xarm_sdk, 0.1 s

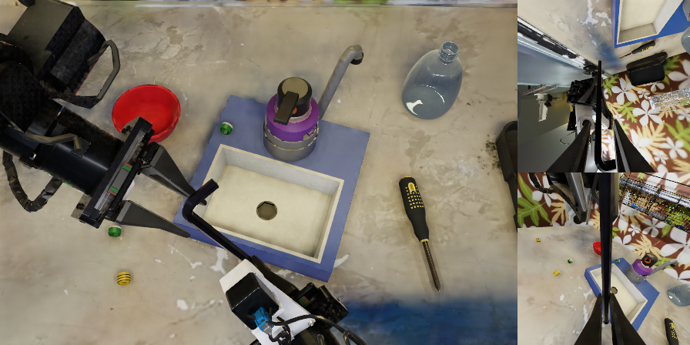R 169 1 174, 84 48 -25, 54 -77 32, 10. L 200 69 252, -27 -78 -56, 88 -43 19, 30. Camera 4 0 696, 48 0 -88, 0 -100 0
right.set_servo_cartesian([168.7, 1.4, 173.6, 128.1, -65.7, 84.5])
right.set_gripper_position(92)
left.set_servo_cartesian([200.4, 69.1, 252.2, 161.5, 53.6, 48.7])
left.set_gripper_position(273)

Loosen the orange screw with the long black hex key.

right.set_gripper_position(0)
left.set_servo_cartesian([192.2, 69.0, 255.6, 164.0, 56.0, 51.1])
left.set_gripper_position(269)
